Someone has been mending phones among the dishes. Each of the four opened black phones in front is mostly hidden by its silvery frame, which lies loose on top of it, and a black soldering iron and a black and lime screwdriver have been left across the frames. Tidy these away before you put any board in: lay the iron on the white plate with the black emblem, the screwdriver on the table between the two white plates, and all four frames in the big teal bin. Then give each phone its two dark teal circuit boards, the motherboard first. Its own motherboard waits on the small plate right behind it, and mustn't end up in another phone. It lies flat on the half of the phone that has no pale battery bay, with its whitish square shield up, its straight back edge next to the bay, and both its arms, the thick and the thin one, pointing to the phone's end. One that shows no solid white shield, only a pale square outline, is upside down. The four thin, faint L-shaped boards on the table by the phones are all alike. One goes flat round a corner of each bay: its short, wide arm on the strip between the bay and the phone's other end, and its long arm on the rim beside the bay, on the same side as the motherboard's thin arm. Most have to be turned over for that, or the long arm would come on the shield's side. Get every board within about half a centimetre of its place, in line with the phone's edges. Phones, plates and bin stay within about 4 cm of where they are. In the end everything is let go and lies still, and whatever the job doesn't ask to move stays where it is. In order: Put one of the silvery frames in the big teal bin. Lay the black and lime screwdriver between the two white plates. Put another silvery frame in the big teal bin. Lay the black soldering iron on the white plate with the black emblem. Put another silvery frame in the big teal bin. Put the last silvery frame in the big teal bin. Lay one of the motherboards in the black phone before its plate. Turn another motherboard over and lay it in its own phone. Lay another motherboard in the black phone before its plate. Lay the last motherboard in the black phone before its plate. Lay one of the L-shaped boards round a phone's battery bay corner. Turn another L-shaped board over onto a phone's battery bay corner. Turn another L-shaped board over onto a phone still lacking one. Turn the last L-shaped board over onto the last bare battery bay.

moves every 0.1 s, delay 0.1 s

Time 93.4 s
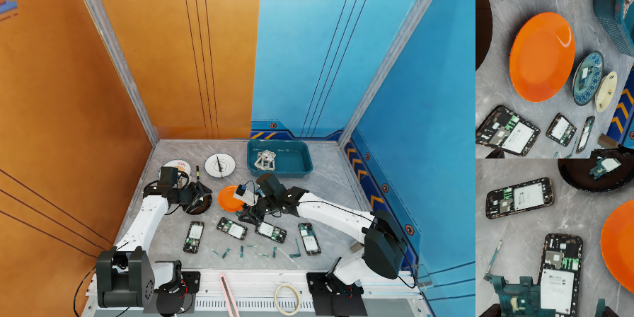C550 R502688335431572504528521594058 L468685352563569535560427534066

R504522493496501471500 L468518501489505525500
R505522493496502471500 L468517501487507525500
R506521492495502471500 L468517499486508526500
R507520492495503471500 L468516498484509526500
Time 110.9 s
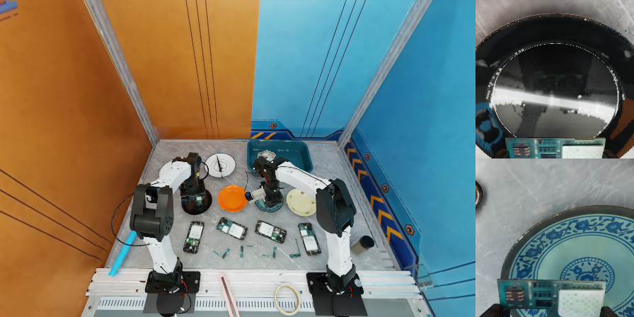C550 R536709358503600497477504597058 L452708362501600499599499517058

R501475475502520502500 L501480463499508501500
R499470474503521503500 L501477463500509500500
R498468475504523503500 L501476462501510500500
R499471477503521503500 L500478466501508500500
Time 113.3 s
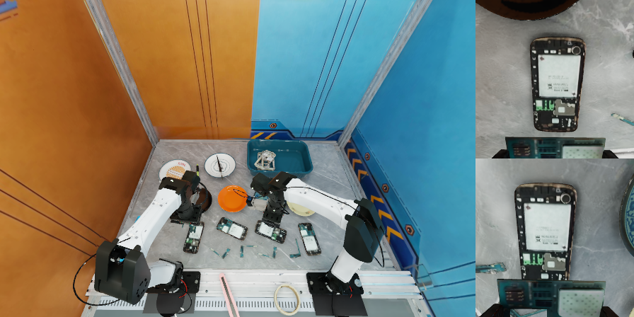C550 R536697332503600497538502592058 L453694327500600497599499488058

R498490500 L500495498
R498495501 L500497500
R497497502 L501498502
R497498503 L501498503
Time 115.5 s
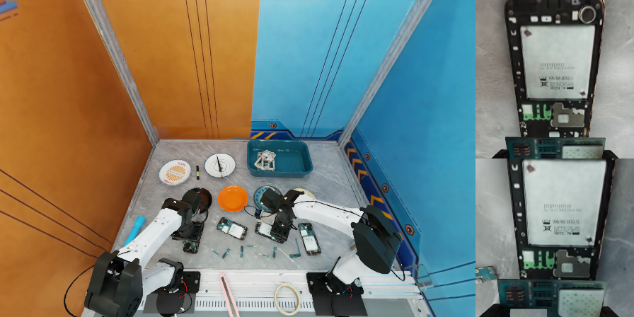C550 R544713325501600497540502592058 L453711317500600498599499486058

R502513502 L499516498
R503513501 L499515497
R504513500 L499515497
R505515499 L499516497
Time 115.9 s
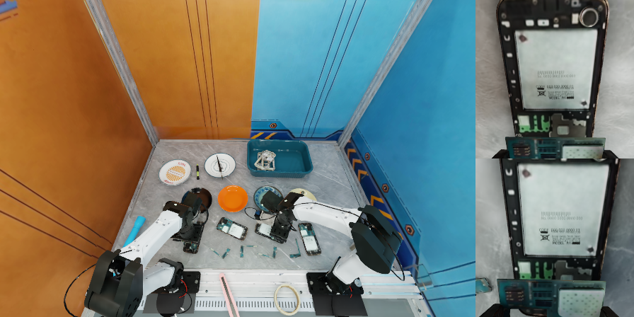C550 R543715326500600499540501592058 L453714317501600499599499486058

R505513499 L499514497
R504510500 L499511497
R504508500 L499508497
R505507500 L498507497
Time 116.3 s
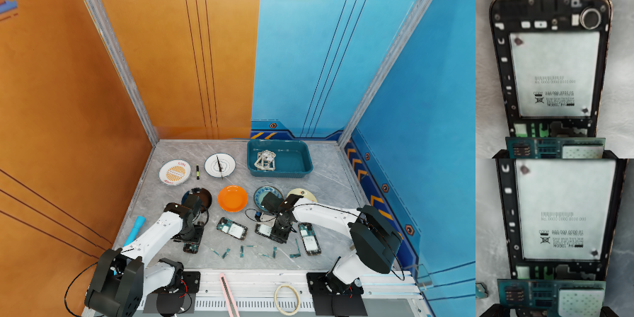C550 R544717325499600499540501592058 L453716317501600500599499486058

R505507499 L498507496
R506507499 L498507495
R505506499 L498506496
R503504500 L499504498
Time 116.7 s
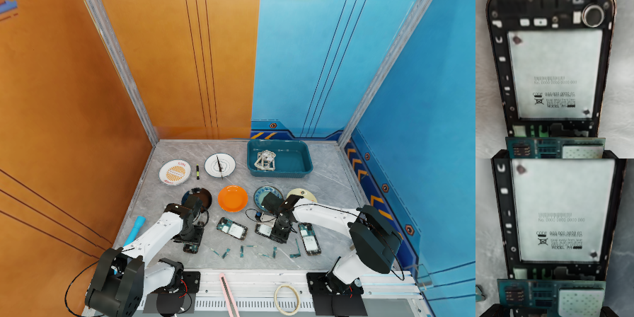C550 R544718325499600499540501592058 L453717317501600499599499486058

R502503500
R501502500
hold
hold
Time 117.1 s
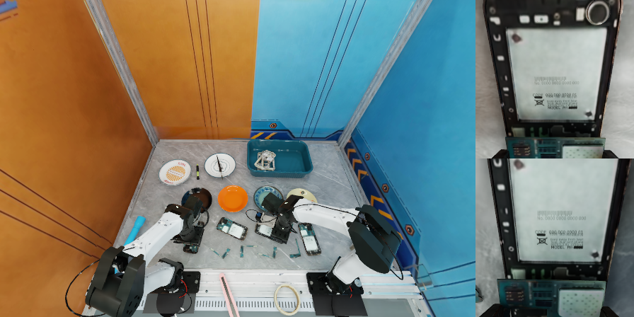C550 R545719325500600499540501592058 L453718317500600498599499486058

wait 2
R501504501500500500506 L499503499500500500506
R502507502 L499507498
R502507502 L499506498
R501504502 L500503500
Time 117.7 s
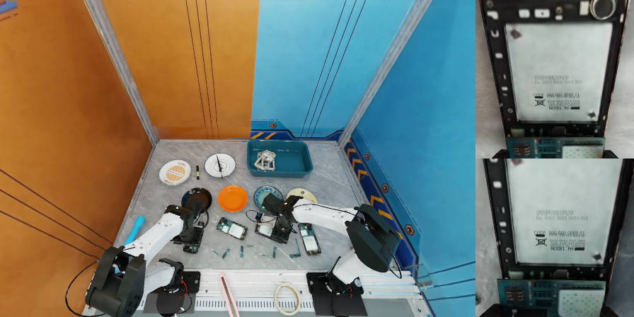C550 R545720325500600498540501592058 L453719316500600498599500486058

R499500502 L501500503
R499499502 L501500502
R499499501500500500514 L501500502500500500514
R499499501500500500513 L500499501500500500513
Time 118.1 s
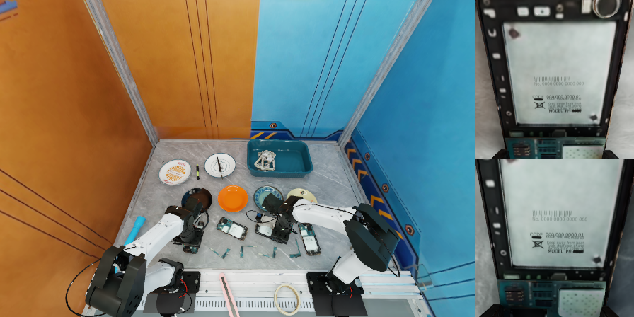C550 R545721325500600498539501592060 L453720316500600498599500486060

R499500501500500500508 L500499501500500500508
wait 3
R499493501 L500493501
R499487501 L500488501
R497472502 L501473503
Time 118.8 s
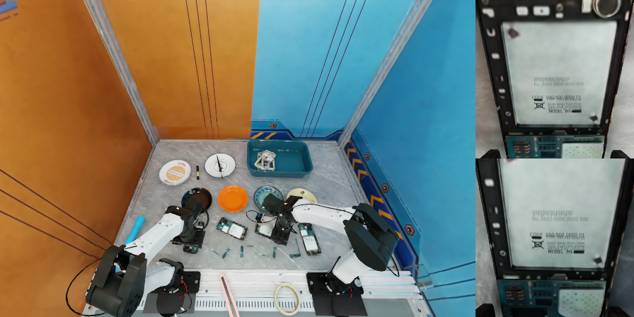C550 R545721325500600498539502592070 L453720316500600497599500486071

R494459503 L501461505
R487448505 L501451511
R483443504 L500449513
R481443503 L500449514497501501500
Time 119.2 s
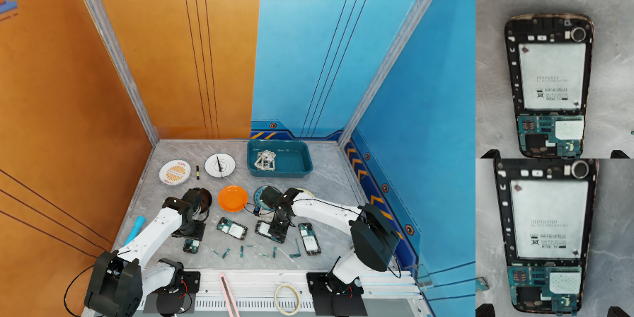C550 R541710329499600500539501592070 L454707321501600502599499486071

R481446500497500497500 L499451514495501501500
R491468494496501495500 L497468505494501502500
R501487490495501495500 L496485496494501502500
R509499486495502495500 L495498489494501502500
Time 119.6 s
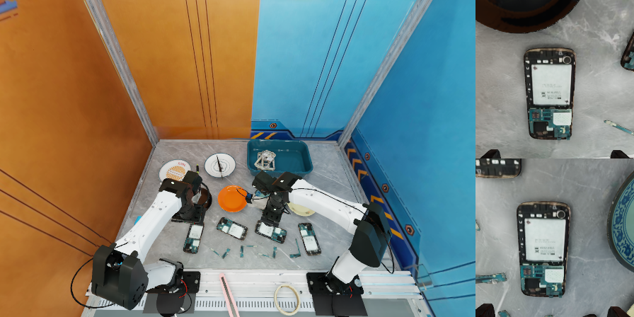C550 R533694333496600502538500592070 L456693328502600503599499487071

R506500490497501496500 L495500490496501501500
R503500493498501498500 L497500494497501501500
R502500494 L497500496
R501500495 L498500497
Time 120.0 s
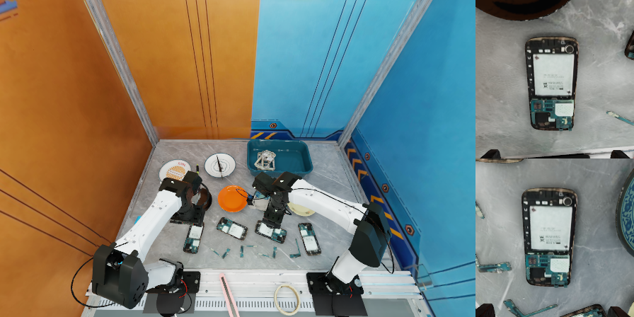C550 R535694331499600499539501592070 L455693326500600499599499487071

R501500496 L498500498
R500499498
hold
hold
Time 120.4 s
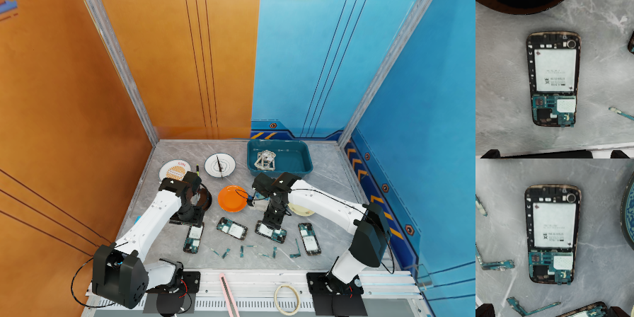C550 R535694330500600499539501592070 L454693326500600498599500486071

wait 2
R503500497500505500494
R507501494500509500494
R513503489500517500493
R517502486501522501500
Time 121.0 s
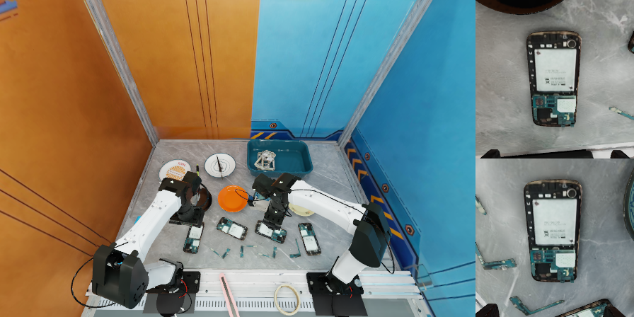C550 R536695329502600497544502590064 L454693326500600498599500486071

R518499486502526502500 L504501499500502499494
R516499487503528503500 L508501496500504499494
R516500488503529503500 L515503492500508499488
R516502488503530503500 L522504487500511499488
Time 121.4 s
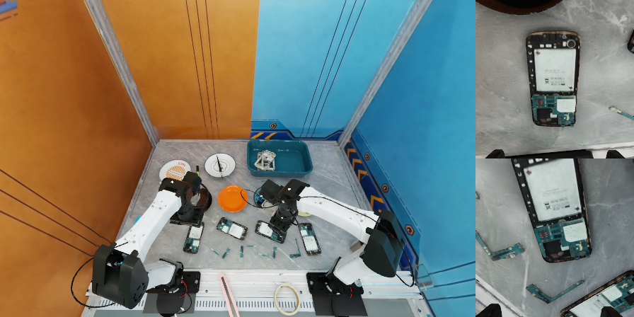C550 R543696323502600496564501577062 L455693325500600498599500485063

R516502488503530503500 L528506483500514499488
R516502489503530502500 L531506481501514499488
R516503489503530502500 L532506481502514499488
R516503489502531502500 L533507481502513498488
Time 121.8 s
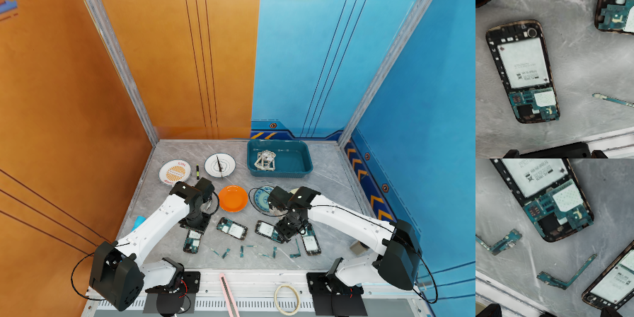C550 R549697318502600497582500557062 L463694320498600496594500466044

R511502494502523502500 L522505488502507498489
R509501495502521502500 L520504490502505498493
R509502494502519502500 L520504491501505498500
R511503492502519502500 L522505489501507498500
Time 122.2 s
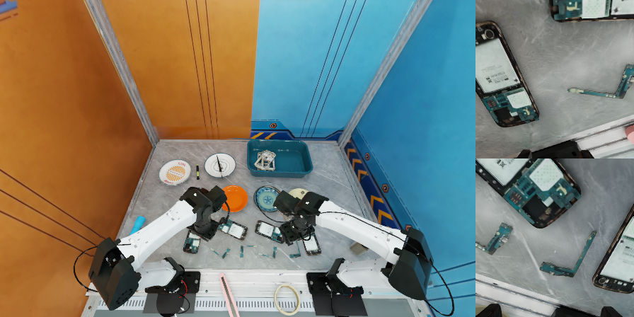C550 R554698315501600498593500537062 L470696315498600498589500455031

R507501496502514502500 L516505492500504498500
R505501498502512502500 L513505494500503499500
R505502498501511501500 L512505494500503499500
R506502497501511501500 L513505493500504499500
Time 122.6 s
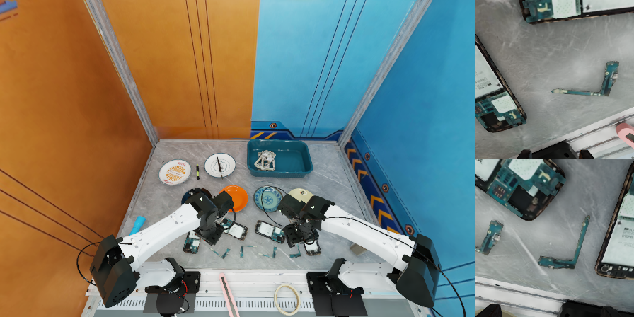C550 R556699312501600498597500524062 L475696313499600499586500448031

R505501498501510501500 L512505494500503499500
R505500498501509501500 L512505494500502499500
R506501497501509501500 L512505494500502499500
R507501497501508501500 L512505494500503499500
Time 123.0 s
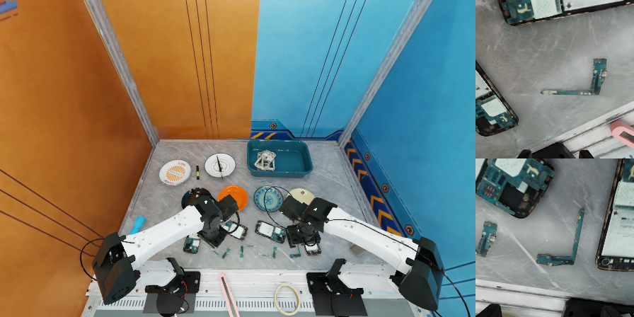C550 R557699311500600499599500516062 L478697311498600499583500444031

R506501497501507501500 L509504496
R504501499500505500500 L507503498
R503501500500503500500 L505502499
R502501501 L504502499
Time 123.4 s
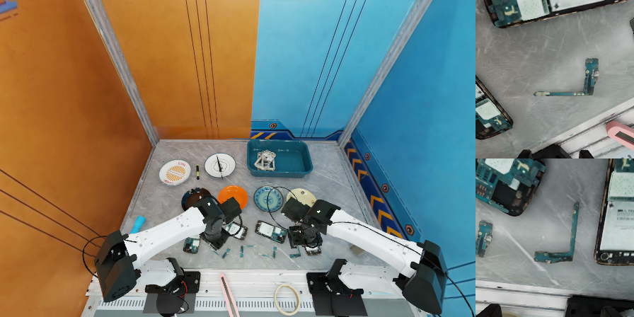C550 R559699310500600499599500511062 L479697310498600499581501442031

R502501501 L504502499
R502501501 L504502499
R502501501 L504502498
L502502498
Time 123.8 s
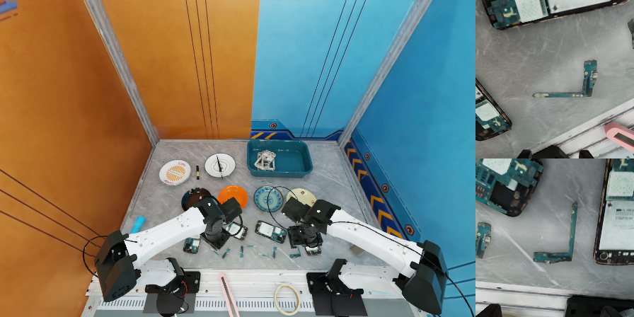C550 R559699310500600499600500510062 L480697310499600499581500442031

L501502499
hold
hold
hold
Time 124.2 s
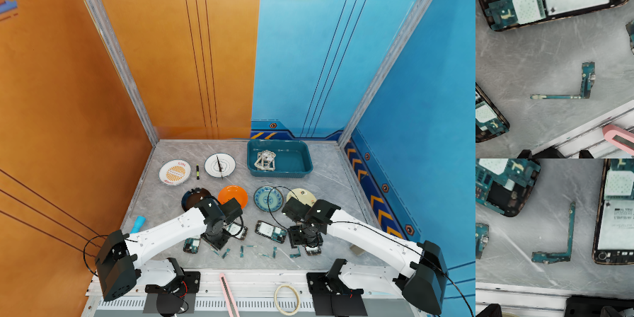C550 R559699310500600499600500509062 L480698310499600499582500442031

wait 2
R499508498 L504507498
R500515495 L508515496
R499526492 L515526494
R497532492 L521532495
R494533493502500502500 L524533496
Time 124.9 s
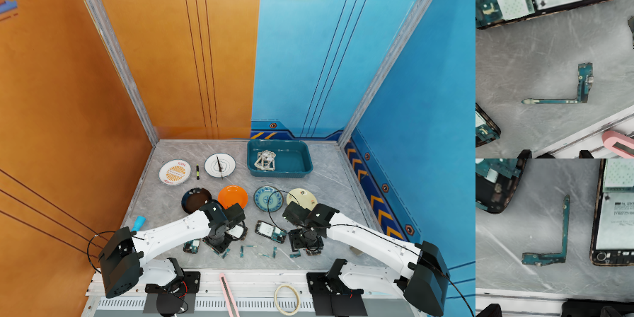C550 R561705308502600497600498508062 L482704308497600498581501441031

R492522498503501503500 L520522500502498497500
R491519502503501504500 L516518502502498496500
R490517503503501504500 L512517503502498496500
R493519502502500503500 L509519501
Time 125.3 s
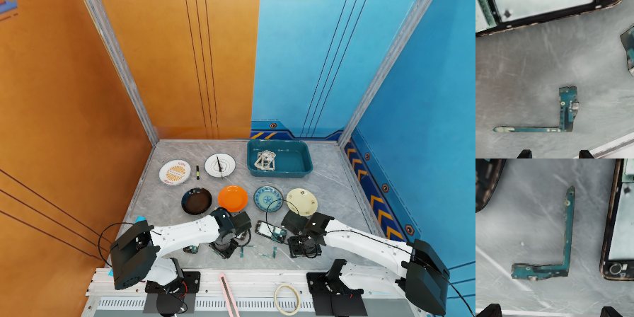C550 R562714306502600498600499508062 L486712307497600498581501442031

R493517501 L508517500
R493515502 L508513501
R493512501 L508510501
R493511501 L506509501
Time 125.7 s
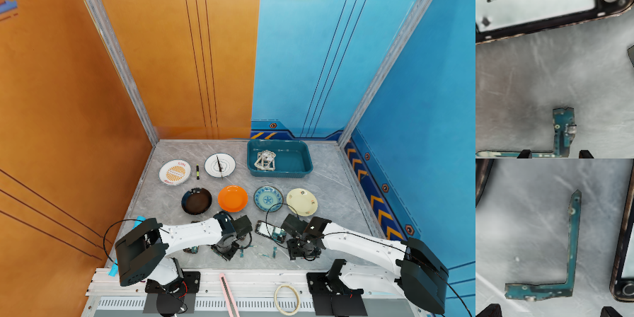C550 R562719305500600499600500507062 L487718306497600499582501442031

R494510500 L505509500
R495510500 L505509500
R495510499 L504509499
R495507500 L504506500
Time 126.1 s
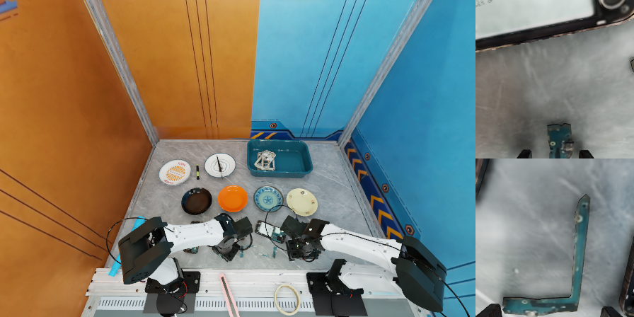C550 R561722305500600499600500507062 L488721306498600499582501443031

R496505500 L503503499
R497504499 L503503499
R497504499 L503503500
R497504499 L503503500
R497504499 L503503500
R497504499 L503503500
R497504499 L503503500
R497502499 L503503500
R497501499 L503503500
R496498499 L503503500
R495495500 L503503500
R493497500 L503503500
R492499501 L503503500
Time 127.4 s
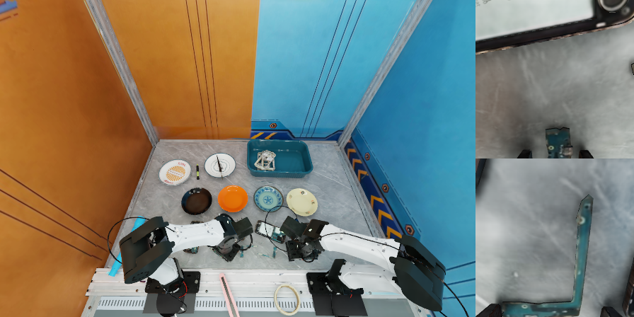C550 R561722305500600499600500507062 L488721306498600499582501443031

R493502501 L503503500
R493504502 L503503500
R494504501 L503503500
R494504501 L503503500
R494504501 L503503500
R494504501 L503503500
R494504501 L503503500
R494504501 L503503500
R494504501 L503503500
R494504501 L503503500
R494503501 L503502500
R494502501 L503501500
R494502501500499500479 L503501500500501499478
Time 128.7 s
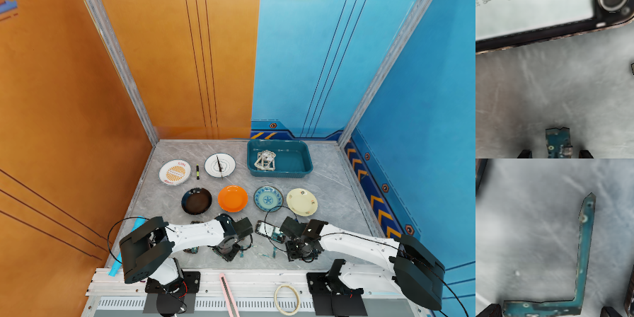C550 R561722305500600499600500508062 L488721306498600499582501443031

R494502501500499500479 L503501500500501499478
R496502501500499500489 L501501499500501500489
R497502501500499500494 L501501499500501500495
R497502501500499499494 L501501499500501500495
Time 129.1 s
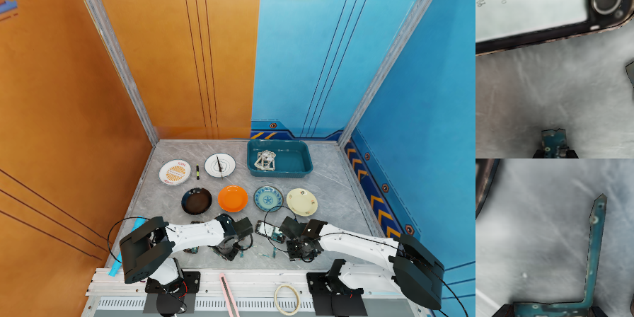C550 R560722305499600499600501508046 L489721306499600499582500443014

R498502500500499499494 L501501499500501500495
R498502500500500499504 L501501499500501500504
R498502500
R498502500
R498502500
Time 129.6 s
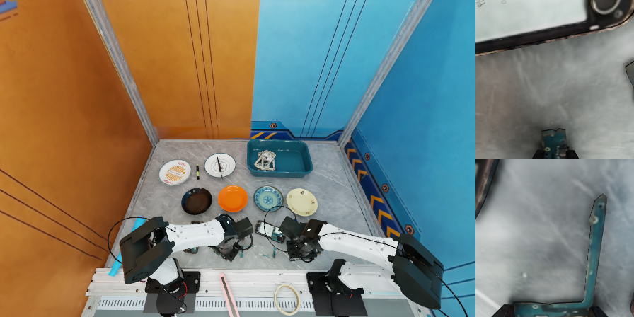C550 R560722305499600499600501507046 L489721306499600499582500443014

R498502500
R498502500
R498502500
R498502500
R498495500
R498488500
R500471503
R502455507
R514449518501498501500
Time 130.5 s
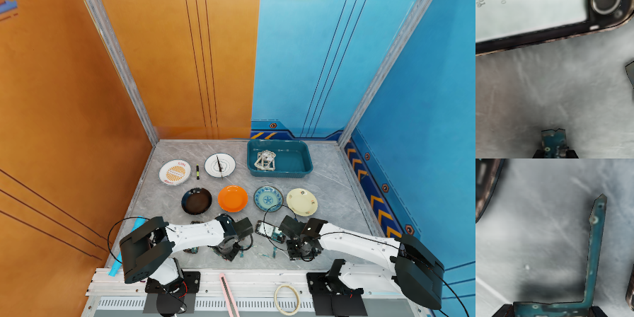C550 R559718306499600499600501507046 L489721306499600499582500443014

R528453524500497499500
R540460527498495496500
R541463527497492496500
R539463530497489497500
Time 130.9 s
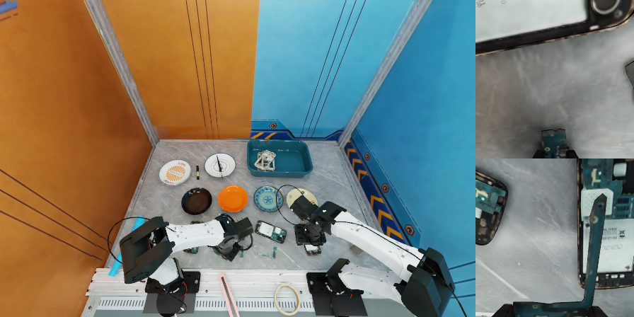C550 R566704316497600502600503501046 L489721306499600499582500443014

R538465531497488497500
R525476519497488498500
R513487506498488498500
R504495496498490499500
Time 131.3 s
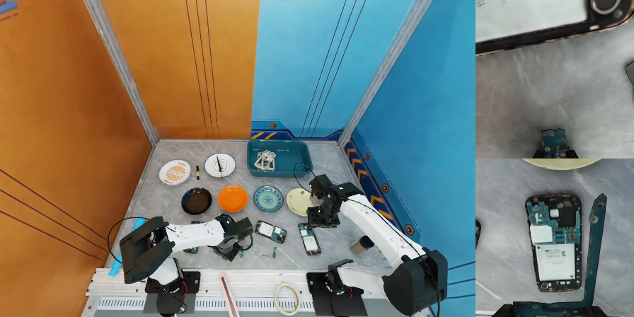C550 R577695326498600501600502503046 L489721306499600499582500443014

R501496496498493499500
R501496499499495499500
R500496500500497499500
R500496501
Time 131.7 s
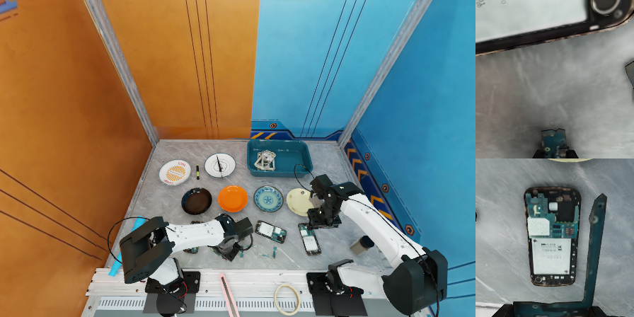C550 R578695325499600499600501509046 L489721306499600499582500443014

R500497502
R500498501
hold
hold
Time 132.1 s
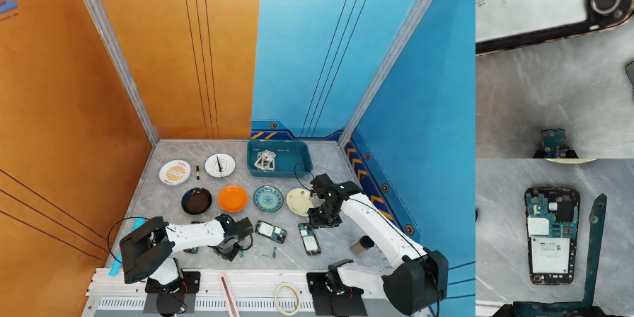C550 R578694325499600499599501510046 L489721306499600499582500443014

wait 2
R501505495
R502510490
R504521480500502501500
R505529472
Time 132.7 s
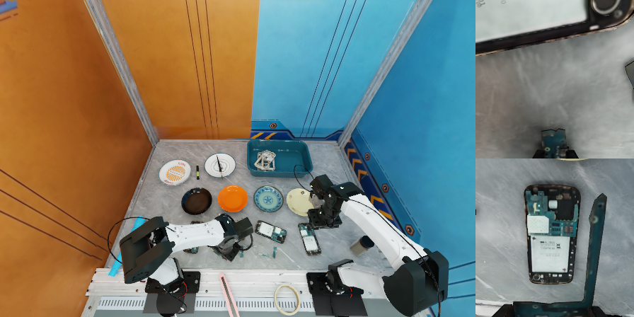C550 R578695324500600499599500511046 L489721306499600499582500443014

R504526476501503501500
R502527478501504501500
R502528480501505501500
R503530478501505501500
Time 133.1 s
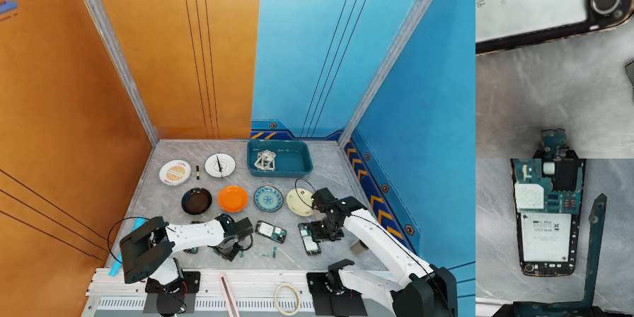C550 R580703315500600498599500511046 L489721306499600499582500443014

R502521485502505501500
R500520492502504502500
R499521497502504501500
R500523496501503501500
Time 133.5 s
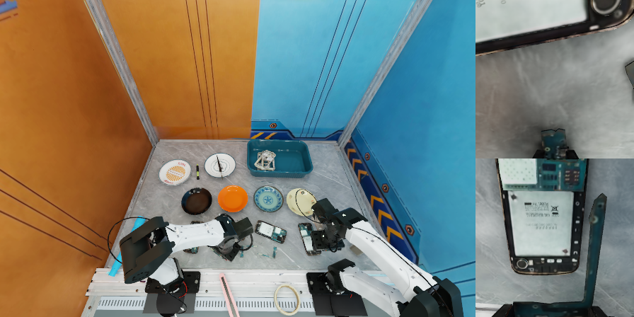C550 R581709309500600499600500509046 L489721306499600499582500443014

R499520497501503501500
R499516499502503501500
R499515500502503501500
R499514499501503501500
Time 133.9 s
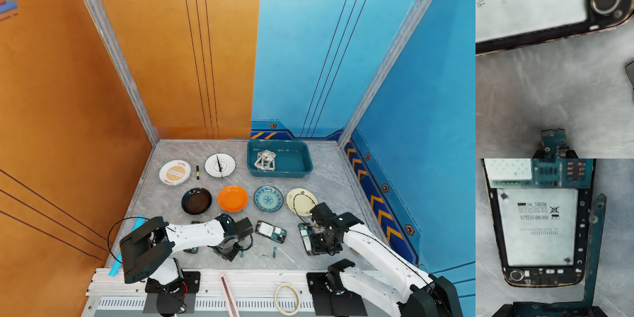C550 R581714308500600498600500508046 L489721306499600499582500443014

R500514498
R500514498
R500513497
R500510498
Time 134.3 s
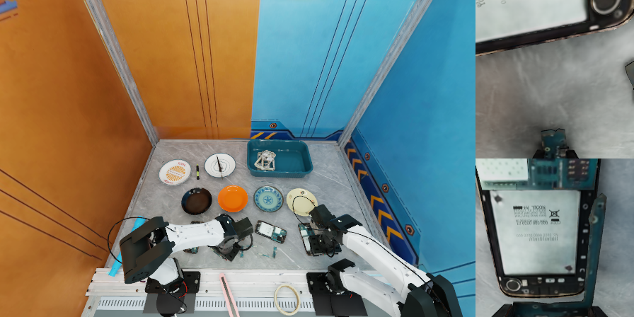C550 R581717308500600499600500508046 L489721306499600499582500443014

R500507499
R500506499
R500506498
R500506497
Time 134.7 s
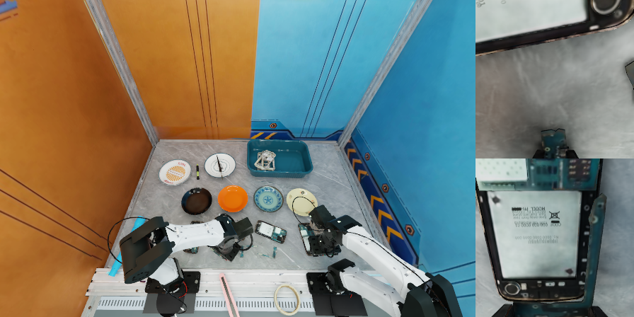C550 R581717308500600499600500507046 L489721306499600499582500443014

R500505498
R500503499
hold
hold
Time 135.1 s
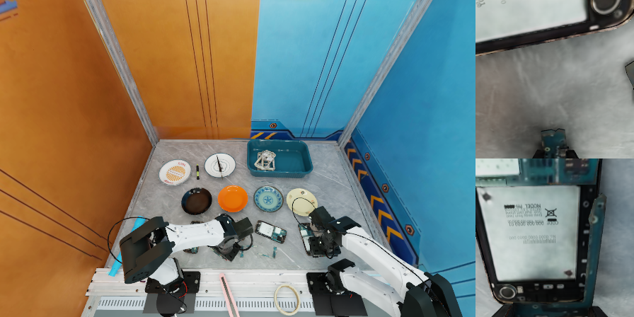C550 R581719307500600499600500506046 L489721306499600499582500443014

hold
hold
hold
R499503499500500501506
R499506499
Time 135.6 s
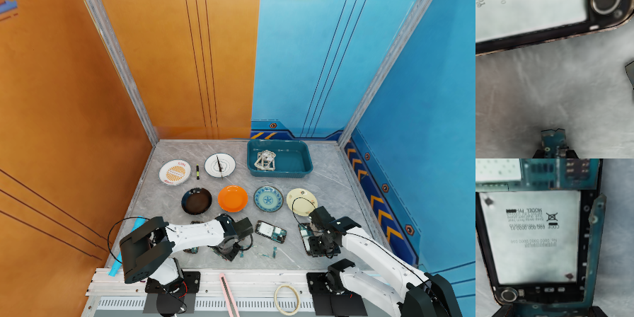C550 R581719308500600500600500506046 L489721306499600499582500443014

R499506500
R499503501
R499501502
hold
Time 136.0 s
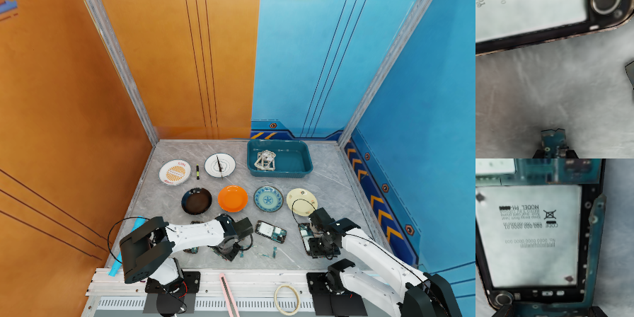C550 R581720307500600499600500506046 L489721306499600499582500443014

hold
R499500500499499500514
R500500500499499500513
R500500500500500500508
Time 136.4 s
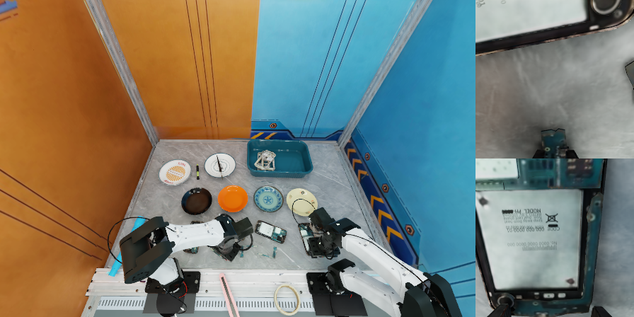C550 R581720308499600500600501506055 L489721306499600499582500443014

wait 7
R500491500 L501493500
R500482500 L500485500
R491470508501503505500 L502468502501502496500
R483462516503506510500 L506452505503503492500
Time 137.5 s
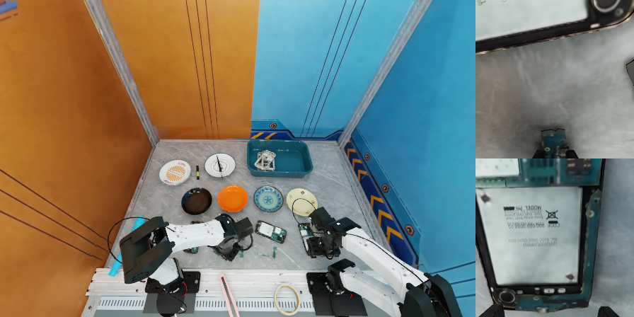C550 R581718308499600500600501506059 L489720306498600499582501443014

R475470522504509516500 L509451509506505485500
R470483524503512519500 L509460511507507482500
R467492525503513522521 L507472512506509481500
R462493531505514524521 L508479512507510480500
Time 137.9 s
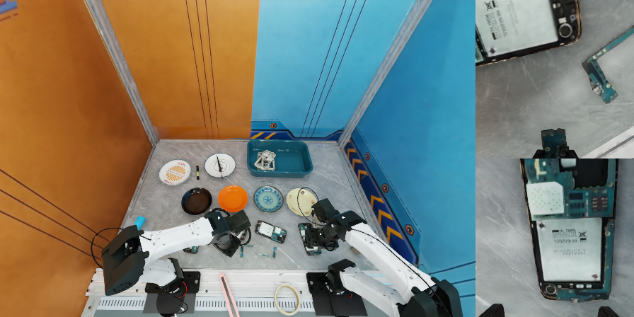C550 R575711314486599504599515498063 L492708309514599505579492440014

R460490537507514526511 L512482513508511478500
R459489538508514527500 L517480514510512476500
R459488538508514528500 L521477516511512474500
R459488536507513528500 L522475517511512473500
